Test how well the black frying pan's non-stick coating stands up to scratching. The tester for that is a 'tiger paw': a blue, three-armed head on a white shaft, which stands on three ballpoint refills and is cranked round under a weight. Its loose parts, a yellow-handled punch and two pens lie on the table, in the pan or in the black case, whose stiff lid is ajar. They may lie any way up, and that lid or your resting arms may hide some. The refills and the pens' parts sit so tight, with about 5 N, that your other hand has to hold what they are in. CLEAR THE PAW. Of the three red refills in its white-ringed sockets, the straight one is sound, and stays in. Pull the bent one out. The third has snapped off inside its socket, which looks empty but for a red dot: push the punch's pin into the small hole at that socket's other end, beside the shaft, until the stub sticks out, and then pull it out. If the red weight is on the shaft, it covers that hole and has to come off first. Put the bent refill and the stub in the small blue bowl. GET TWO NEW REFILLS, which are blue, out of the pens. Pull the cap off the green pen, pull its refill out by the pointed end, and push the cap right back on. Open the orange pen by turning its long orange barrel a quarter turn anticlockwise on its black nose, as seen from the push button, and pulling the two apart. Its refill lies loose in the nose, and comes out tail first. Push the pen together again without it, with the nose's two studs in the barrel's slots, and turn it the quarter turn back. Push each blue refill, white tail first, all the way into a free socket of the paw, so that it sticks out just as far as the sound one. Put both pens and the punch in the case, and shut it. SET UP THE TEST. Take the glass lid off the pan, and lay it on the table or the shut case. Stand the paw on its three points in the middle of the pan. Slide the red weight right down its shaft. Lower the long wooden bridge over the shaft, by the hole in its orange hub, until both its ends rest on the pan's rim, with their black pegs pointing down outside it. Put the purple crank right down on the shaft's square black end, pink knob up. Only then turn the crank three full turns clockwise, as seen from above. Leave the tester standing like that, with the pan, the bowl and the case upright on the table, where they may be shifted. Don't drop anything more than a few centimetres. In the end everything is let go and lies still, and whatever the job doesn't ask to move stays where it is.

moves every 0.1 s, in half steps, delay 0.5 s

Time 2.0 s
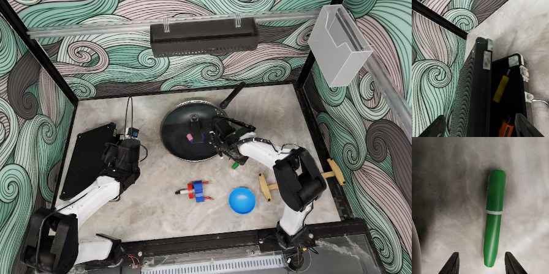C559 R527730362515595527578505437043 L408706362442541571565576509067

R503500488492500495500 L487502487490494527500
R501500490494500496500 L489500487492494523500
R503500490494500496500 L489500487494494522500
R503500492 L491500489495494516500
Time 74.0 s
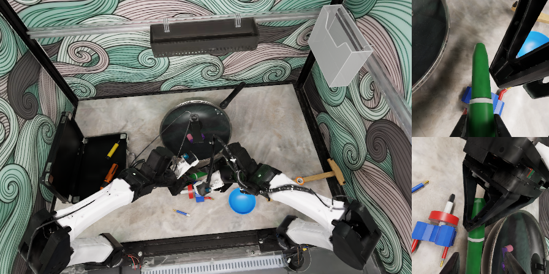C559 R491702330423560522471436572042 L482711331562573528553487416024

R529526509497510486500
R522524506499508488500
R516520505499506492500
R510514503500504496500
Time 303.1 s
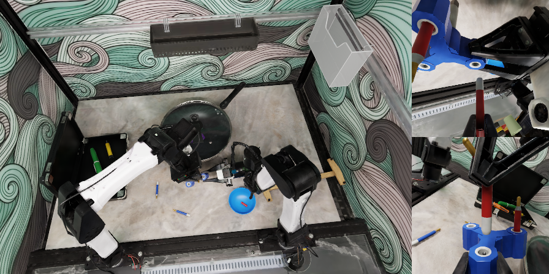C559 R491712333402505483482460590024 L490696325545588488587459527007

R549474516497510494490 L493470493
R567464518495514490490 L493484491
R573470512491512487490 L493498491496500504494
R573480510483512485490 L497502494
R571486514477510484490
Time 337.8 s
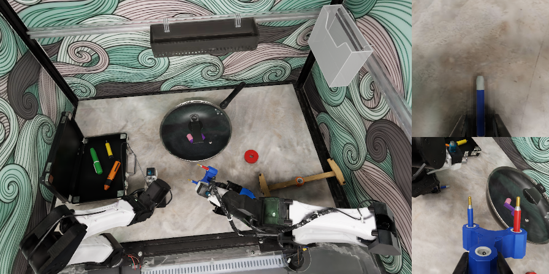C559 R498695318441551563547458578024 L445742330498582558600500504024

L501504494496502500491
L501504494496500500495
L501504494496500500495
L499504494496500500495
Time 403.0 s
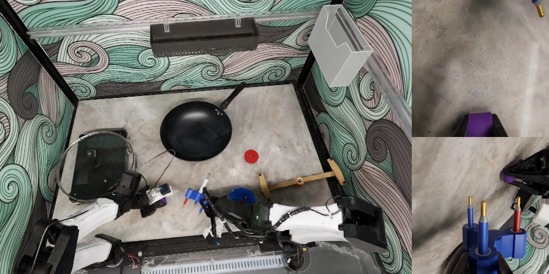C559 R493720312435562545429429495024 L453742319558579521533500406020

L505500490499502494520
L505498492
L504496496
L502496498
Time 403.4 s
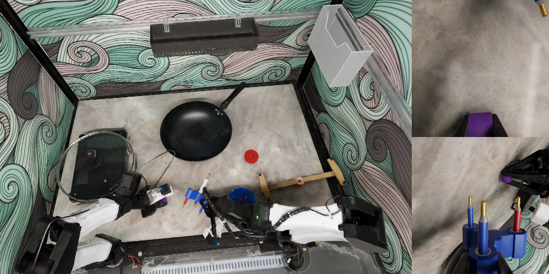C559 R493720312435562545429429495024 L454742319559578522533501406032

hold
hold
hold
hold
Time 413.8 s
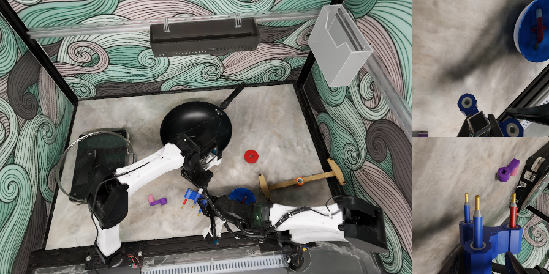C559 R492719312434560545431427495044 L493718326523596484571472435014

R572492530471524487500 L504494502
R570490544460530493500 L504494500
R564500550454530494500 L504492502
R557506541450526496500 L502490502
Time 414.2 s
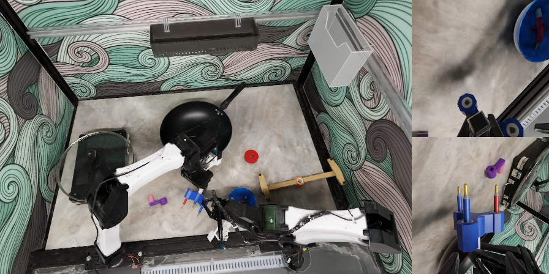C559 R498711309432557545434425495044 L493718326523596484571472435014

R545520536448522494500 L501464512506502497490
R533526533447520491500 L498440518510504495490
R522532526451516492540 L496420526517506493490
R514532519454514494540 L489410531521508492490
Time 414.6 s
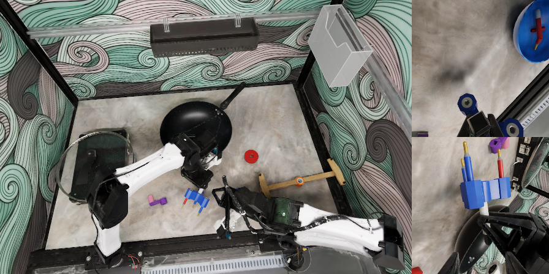C559 R507705318439561551436424515044 L493717326523596484571472435014

R513530515460512495522 L483408535523506494490
R510520505470508497500 L480424526518506496490
R511520509470510499500 L481424531523504492490
R515524515466514499500 L479422534525504490490
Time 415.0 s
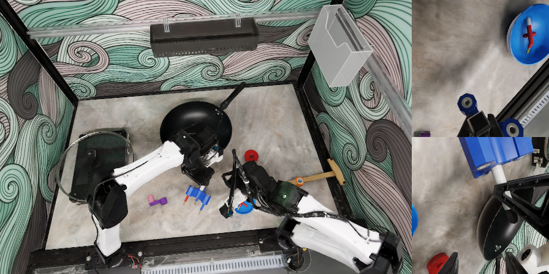C559 R515707330451575545439434544073 L496709329527596488568472433014

R520528524462518499500 L480414546529504486490
R524532530460522501500 L482414565536502481490
R527534530458524502500 L483422577540500475490
R522530520464518503500 L486442567536500479490
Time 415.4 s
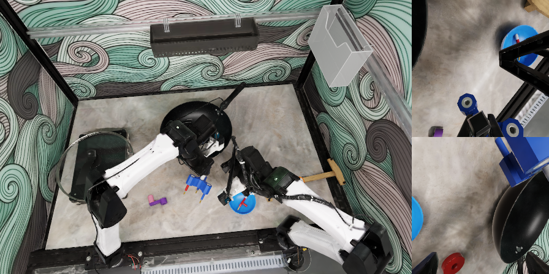C559 R516709334455580540442440555084 L495700333530595495566475429014

R523530518461518505500 L491454578540498475490
R527530518459520507500 L493466586540496473490
R525528516463520507500 L495474578536496477490
R527532512463520509500 L496464590540496475490
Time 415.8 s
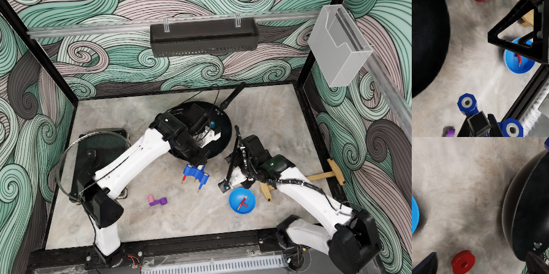C559 R521713344461586533451451572084 L492689342538592507565479427014

R525532508463520511500 L500454592545498472490
R527532510461520513500 L500450592545500472490
R531534513461522513500 L496450598547502472490
R531534511461522515500 L499450602551506472490
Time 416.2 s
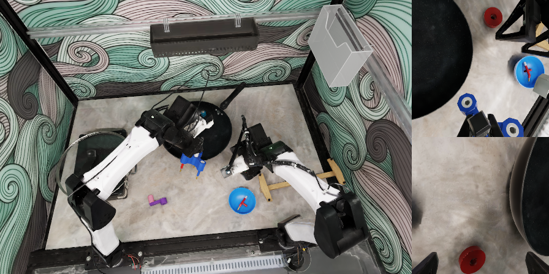C559 R526717351464589527462459583084 L489688353545587520566483427014

R530532507461522515500 L502456598548508474490
R532532505462522517500 L504478593546510474490
R532534503462522519500 L508500591546514476490
R532534501462524519500 L511524587542514478490
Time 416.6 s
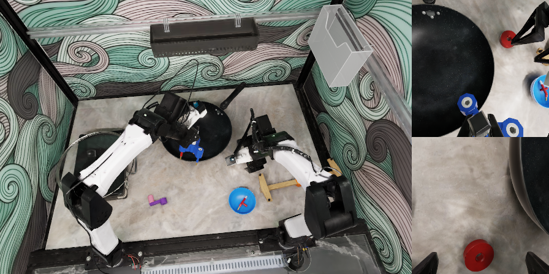C559 R532721357463591521474469591084 L486686366551579533567487427014

R528532498464522519500 L513534577538514479490
R521528492466518519500 L516532568536512481490
R515522487470514518500 L517526554532512483490
R510518483472512518500 L516512548529510484490
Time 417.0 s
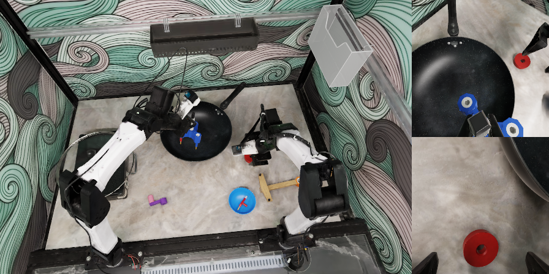C559 R538725363462591517486476596084 L484686376558569543565492425014

R504516480475510516500 L515504541529508486490
R500514478475508516500 L511502537525506488490
R498514478475508514500 L509504531523506490490
R498512476477508514500 L508506527519506492490
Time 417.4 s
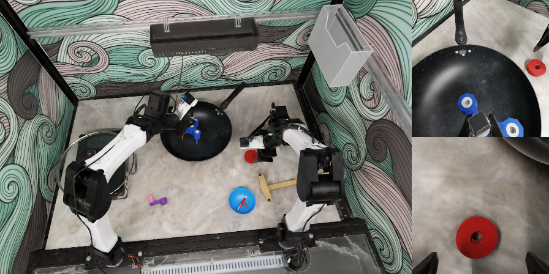C559 R545729367459590513498485599084 L484696384563562546562495422014

R498512476477506512500 L506508525517504491490
R498512476477506512500 L504508522517504491490
R498514476477506514500 L504510522517504493490
R494512473479506512500 L504506520515504493490
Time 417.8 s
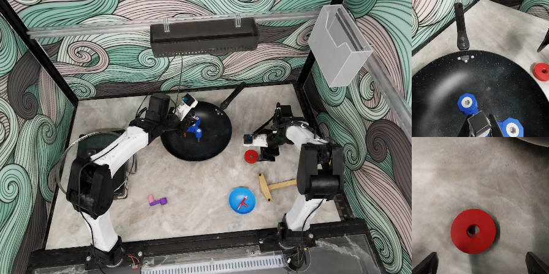C559 R547731369457589512503489599084 L485699387567557549560497420014

R490510471479504512500 L505500516515504493490
R488508471481502512500 L505496514514504495490
R486506471481502510500 L503494512512504495490
R486508471481502510500 L503494512512502495490
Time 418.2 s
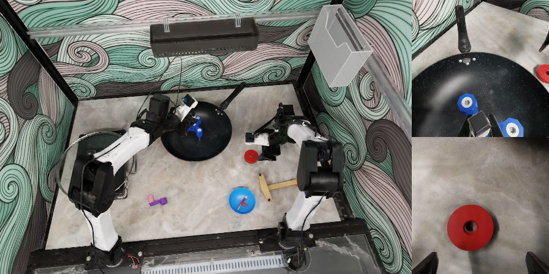C559 R549731370456589511506491599084 L485701389568555549560498420014

R488508471481502510500 L503494512512502495490
R490506475483500509500 L503494512510502497490
R494502481487500507500 L503494510508502497490
R497498488494500503500 L503492508508500497490
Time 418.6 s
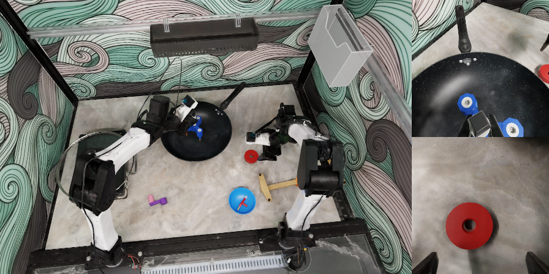C559 R549732370455589510507492599084 L485702390569554549559499419014

R499498494 L502490504506500499490
L502494502
L500496500
hold
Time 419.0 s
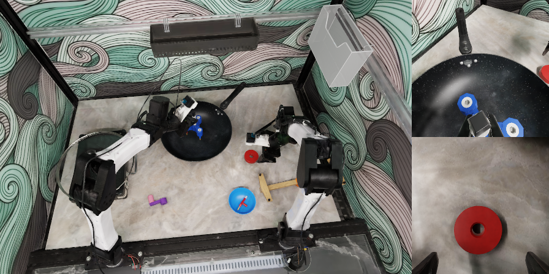C559 R548733367452588504508499600084 L485702391570551550558500419014

hold
hold
hold
hold
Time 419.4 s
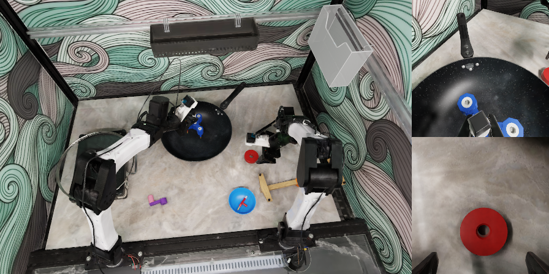C559 R548733366451587503508500600084 L485702391570550551558502419014

R498506502502504500500 L500506500
R496512502502508500500 L500512502
R488526503502514502500 L500534504
R482534504502516504500 L502552504498500500490
R485526509504514504500 L500554504
R481524512504510502500 L500556504
R477524514504506502500 L500546504
R475526508 L502536504
R478530504 L500534504
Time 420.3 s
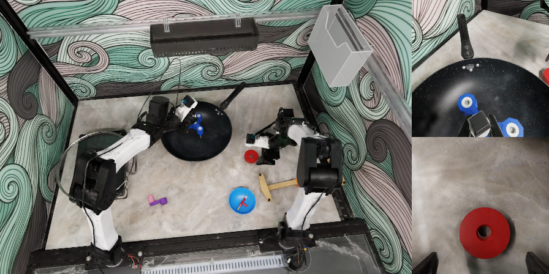C559 R547737365451587505514502599084 L485705391570549551558502419014

R480530502 L500530504
R482526502 L500524502
R486520501 L500520502
R490516499 L498518502
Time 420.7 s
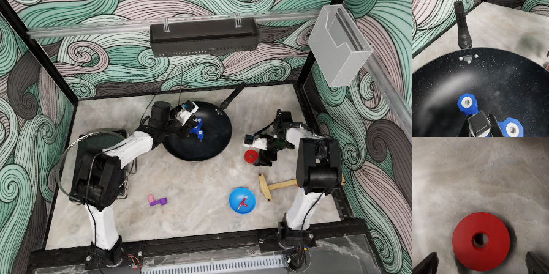C559 R546739367451587509517500598084 L486710392570550551558501419014

R490514495500500502460 L498522500
R491514493498500502460 L498526500
R493514493498498500460 L498530500
R492514495500498500460 L498530500
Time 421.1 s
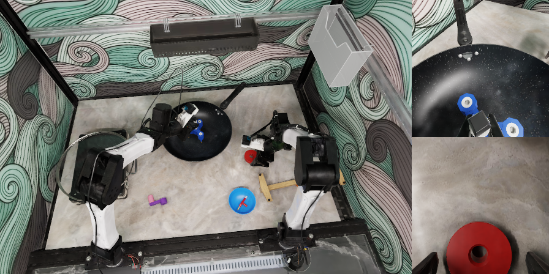C559 R544741368451587509518499598084 L486713392570550551558502419014

R492514495500498500460 L498526500
R492512495500498500460 L498522498
R492512495 L498518500498500500528
R492512495 L498516500498500500528
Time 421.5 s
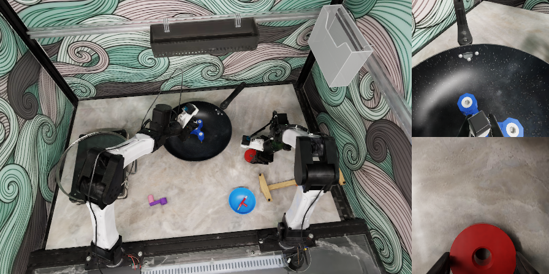C559 R544741368450586509519500598059 L486714392570549551558502419014

R492512495 L498516500496500500522
R492514495 L496522496494500501500
R492512495 L497524494492500503500
R492512495 L497524494492498503500
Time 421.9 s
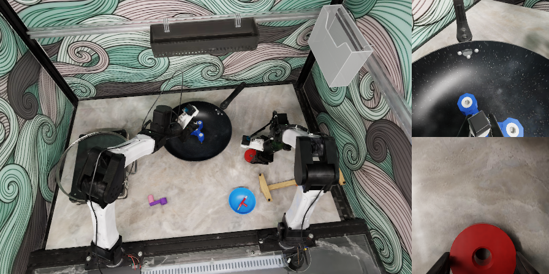C559 R544741368450586509519500598060 L486715392570549552558502419029

R492512495 L497520494492498503500
R492512495 L497516494494498501500
R492512495 L496512496
R492512495 L496510496
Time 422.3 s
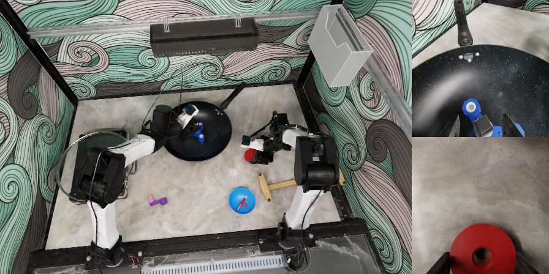C559 R544741368450586509519500598060 L486714393571548552558503419040

R492512495 L498504500
R492512495
R492512495
R492512495
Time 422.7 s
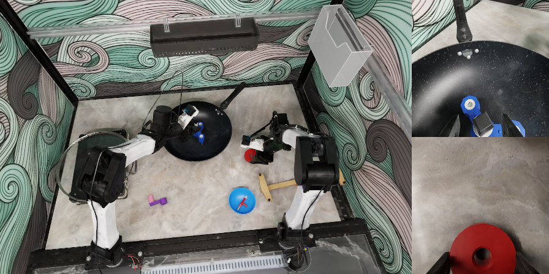C559 R544741368450586509519500598060 L486716392570549551558502419040

R492512495
R492512495
R492512495
R492512495
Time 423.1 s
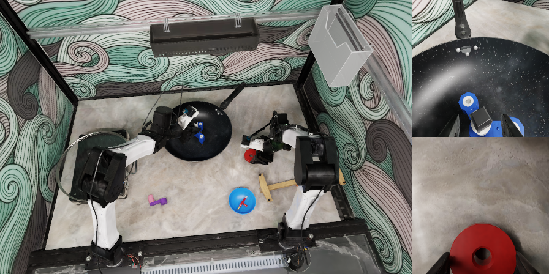C559 R544741368450586509519500598060 L486717392570550551558501419040

R492502495 L494494497
R492490495 L489490493
R488460497500500500490 L475476484
R482432500500504500490 L464460477
R482424502 L468444477
R473402514506510501490 L466428481512504499500
R468390523510514501490 L464430481516506501500
R460384525510518501490 L454442476514508505500
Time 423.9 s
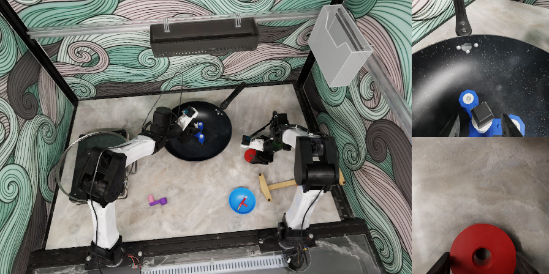C559 R544741367450586509519500598060 L484719391569552550559499419040

R468406521510514501490 L468454479512508503500
R464410523508518503490 L465462483514508505500
R458412524508524501490 L461470485515508507500
R447402530510528501490 L449474484517506510500
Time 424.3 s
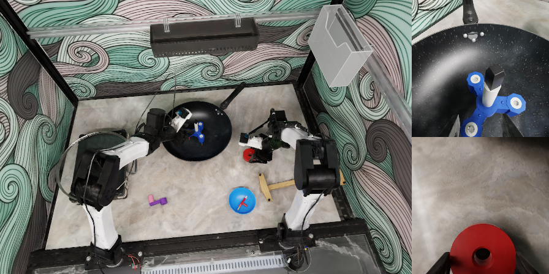C559 R540733366451587507522504598060 L477716389567553552561500421040

R457410530514522503490 L463466491516506505500
R451412536516528503490 L479460492516508503500
R442420539514534503490 L491460493516510503500
R434422541514538501490 L491462491516510503500
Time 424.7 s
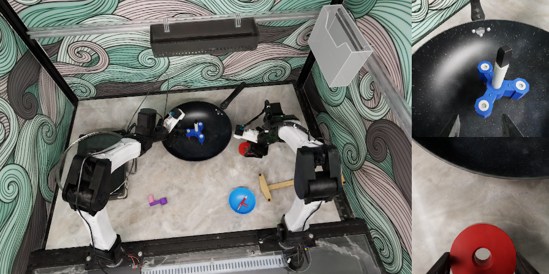C559 R535724367452588509529506596060 L469716387565555553562503421040

R420416547518540506490 L493462491514508501500
R421416557520544506490 L499460492512508499500
R428418562522546506490 L505458492510508497500
R424418566522546506490 L507458493510508497500
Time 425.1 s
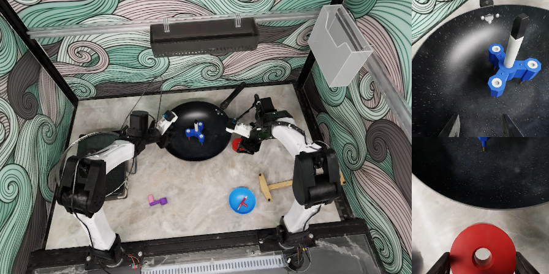C559 R527718368455588513540506592060 L463717387562556555562508422040

R422424566520548506490 L507458493510508497500
R424430564520546506490 L507458493510506497500
R433436556518544506490 L506464495510506497500
R445442552518540506490 L504480496506504499500
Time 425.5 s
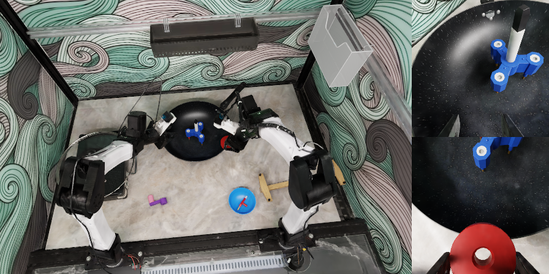C559 R514711370459589519553506585060 L461717387561557555561510422040

R456446548518536506490 L502496498
R462450545518530506490 L502504500
R468450543517526508490 L500504500
R470448542519522508490 L500504500
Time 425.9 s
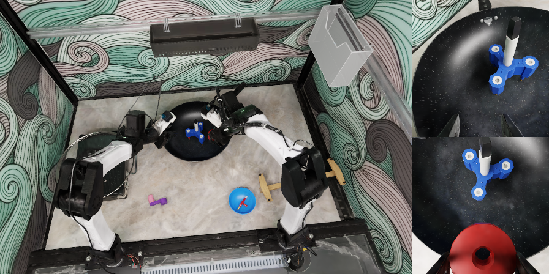C559 R501706375465589528569504573060 L462712386563553556559513421040

R476448540521516508490
R477448538522514506490
R475450538522512506490
R470450540521512508490
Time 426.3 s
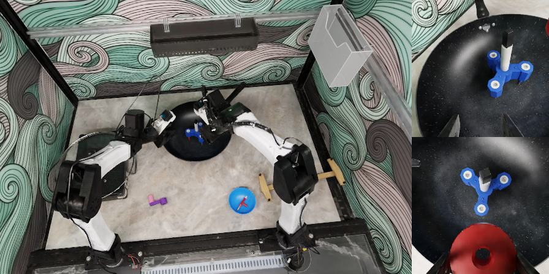C559 R496705376470590531577504564060 L462712386564553556559513420040

R469450539521512508490
R473450538521512508490
R479450536521510508490
R483450535523508508490
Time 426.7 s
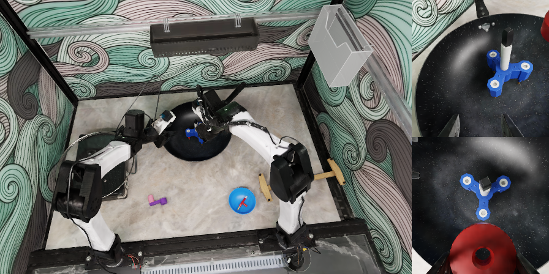C559 R495705377472590532580503560060 L462712385564553556559513420040

R487450535523506508490
R485450535523504508490
R485450535523504508490
R485450533521504508490
